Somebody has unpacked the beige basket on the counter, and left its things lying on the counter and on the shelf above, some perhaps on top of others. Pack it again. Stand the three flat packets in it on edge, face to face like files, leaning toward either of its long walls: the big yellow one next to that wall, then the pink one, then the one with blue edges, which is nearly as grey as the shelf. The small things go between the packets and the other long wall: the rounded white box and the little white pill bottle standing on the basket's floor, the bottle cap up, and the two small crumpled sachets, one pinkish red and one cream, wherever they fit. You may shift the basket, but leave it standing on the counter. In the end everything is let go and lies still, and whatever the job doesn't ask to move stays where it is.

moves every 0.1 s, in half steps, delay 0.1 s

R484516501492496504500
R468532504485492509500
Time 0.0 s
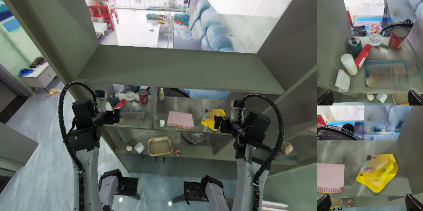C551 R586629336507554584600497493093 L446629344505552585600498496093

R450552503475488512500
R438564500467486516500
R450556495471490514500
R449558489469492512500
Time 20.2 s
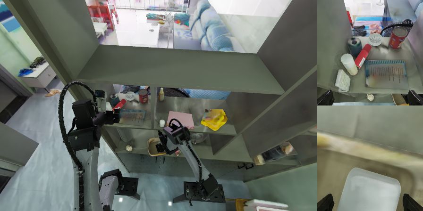C551 R517772356479587544591501542087 L446629344505552585600498496093

R506504494
R500468502502502500500
R495432510504502504500
R496408502
R494388506506500504500
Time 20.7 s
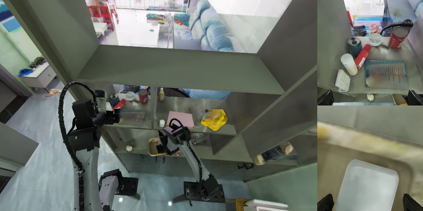C551 R518771354480588543591501542087 L446629344505552585600498496093

R498402498
R507426480498500500500
R512456473494500496500
R512470473492500497500
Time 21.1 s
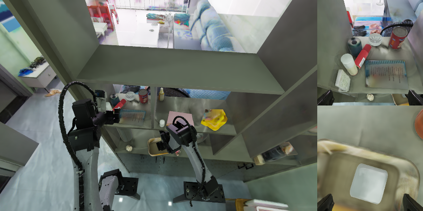C551 R517756355477586546591501542087 L446629344505552585600498496093

R505478486
R500482494
R496484498
R494484500
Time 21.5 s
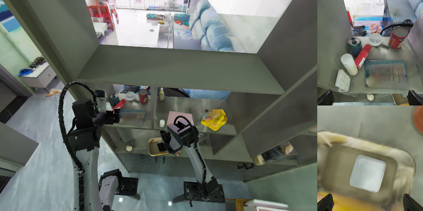C551 R520754351479588543591501542087 L446629344505552585600498496093

R494484502
R496482502
R496484502
R498490502
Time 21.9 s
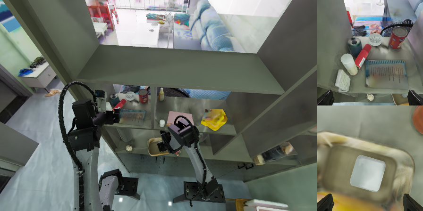C551 R519753351479588543591501542087 L446629344505552585600498496093

hold
R502502498
hold
hold
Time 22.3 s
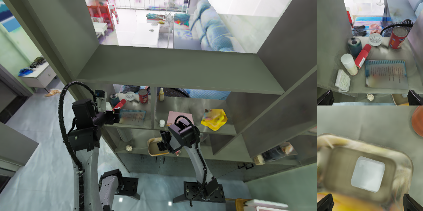C551 R519752352479588543591501542087 L446629344505552585600498496093

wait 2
R500500468498496492500
R500500438493492484500
R498498442493492484500
R494470432495486482500
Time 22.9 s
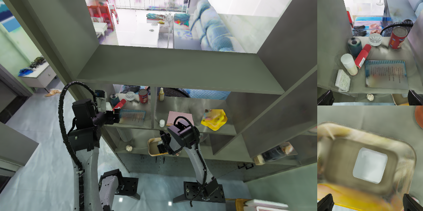C551 R520752347481589541590500544087 L446629344505552585600498496093

R497444424499484478500
R497414420501482480500
R490400431505480484500
R495394450507484490494
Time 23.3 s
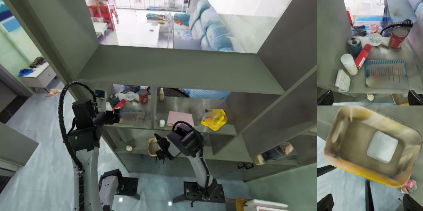C551 R516742333483591537583493555087 L446629344505552585600498496093

R501398456505488492494
R507400457503488492488
R507402459503488492491
R514396467502496494486
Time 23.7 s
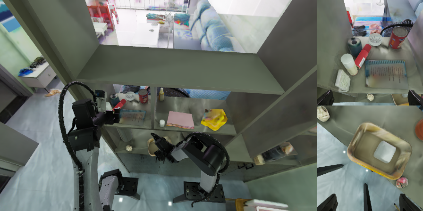C551 R513722328478588541579492561076 L446629344505552585600498496093

R520394475500502496490
R530388494498516500486
R529378514496528506491
R528372534497536508492
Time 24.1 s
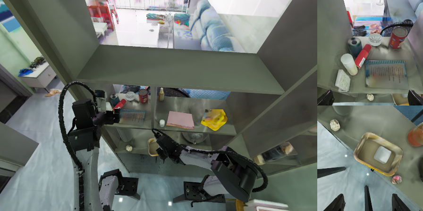C551 R513705325474586544579493561060 L446629344505552585600498496093

R531372544495542510500
R527380552497540508500
R524384559498536506500
R512392569504528502500
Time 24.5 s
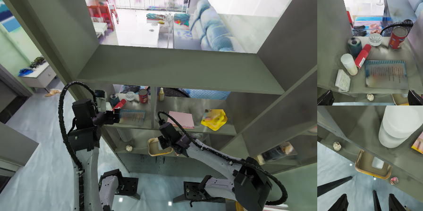C551 R515680334474583550590501544052 L446629344505552585600498496093

R501398580510520501500
R496446568508512498500
R495486552506506494500
R498510536504504494500
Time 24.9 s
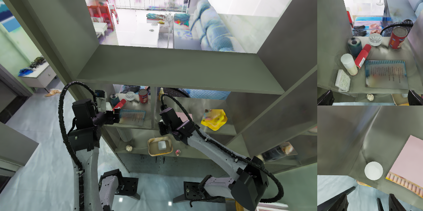C551 R514663344475578557593504536052 L446629344505552585600498496093

R494508534504502496500
R494498534508502498500
R492498535508500500500
R490498533508500500500
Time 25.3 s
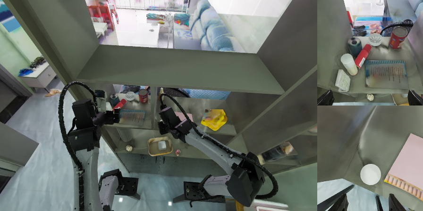C551 R514667346478580555594502535052 L446629344505552585600498496093

R492504533508500500500
R490508531506500500500
R492506529506500500500
R494506524
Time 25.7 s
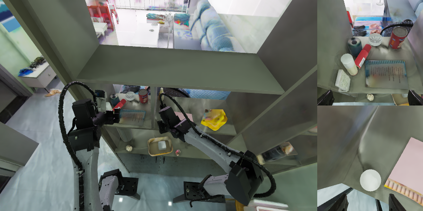C551 R513667348477579557594502535052 L446629344505552585600498496093

R495504520
R495502518
R495504516
R497504514
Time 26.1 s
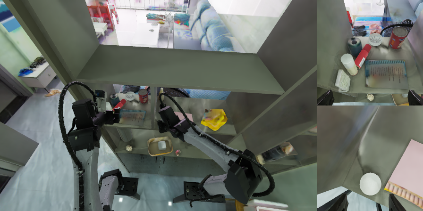C551 R513668349477579557594502535052 L446629344505552585600498496093

R499498510
R499494508
R500492506
R500494504
